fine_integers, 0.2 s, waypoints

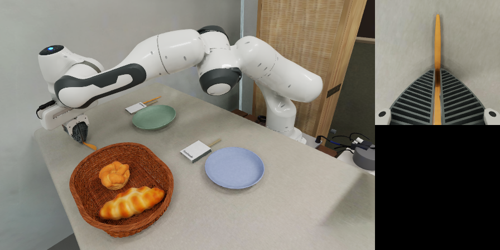R 678 -443 15, 7 -23 -97, -96 -27 0, 7. Camera 745 412 514, -47 -69 -56, -78 62 -11
67845,-44349,1539,23778,-17948,2932,652

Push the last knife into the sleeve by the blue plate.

67580,-44362,4738,23710,-17988,2879,208
